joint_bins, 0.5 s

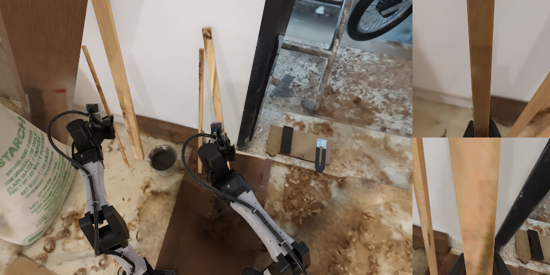R joints 36 94 93 -27 41 9, 438 -44 357, 93 -13 -35, -7 -98 17, 24. L joints 24 113 100 -13 32 7, 558 386 284, 92 -15 -37, -12 -99 12, 12. Camera 0 -1 1186, 46 1 -89, 0 -100 -1

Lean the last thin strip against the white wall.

128 146 140 144 140 134 0 127 148 144 145 138 131 0
